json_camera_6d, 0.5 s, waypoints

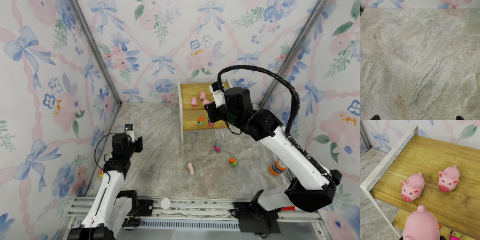R 126 -61 647, -40 -33 86, 89 -35 29, 28. L -242 98 809, 2 -36 93, 100 1 -2, 62. Camera 869, -1 -63 -78
{"right": {"position": [0.126, -0.061, 0.647], "rotation": [-0.203, -0.880, -0.430, 0.893, -0.346, 0.286], "gripper": 0.028}, "left": {"position": [-0.242, 0.098, 0.809], "rotation": [0.005, -0.932, -0.362, 1.000, 0.011, -0.015], "gripper": 0.062}}

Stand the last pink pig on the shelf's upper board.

{"right": {"position": [0.160, -0.072, 0.650], "rotation": [-0.043, -0.917, -0.397, 0.996, -0.072, 0.060], "gripper": 0.024}, "left": {"position": [-0.242, 0.098, 0.809], "rotation": [0.004, -0.932, -0.362, 1.000, 0.011, -0.016], "gripper": 0.064}}
